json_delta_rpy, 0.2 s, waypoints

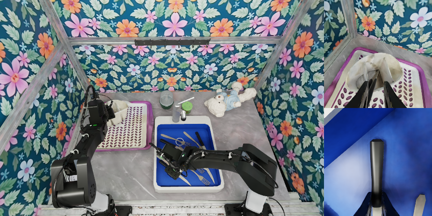R 191 21 22, 16 21 -96, 78 -63 0, 15. L 457 364 192, 87 16 -47, 26 -95 16, 24. Camera -109 70 892, 63 0 -78, -1 -100 -1

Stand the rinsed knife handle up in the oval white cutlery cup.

{"right": {"position": {"x": -0.7, "y": -4.9, "z": 8.0}, "rotation": {"roll": -0.8, "pitch": 0.4, "yaw": 0.1}, "grip": 0.00}, "left": {"grip": 0.27}}
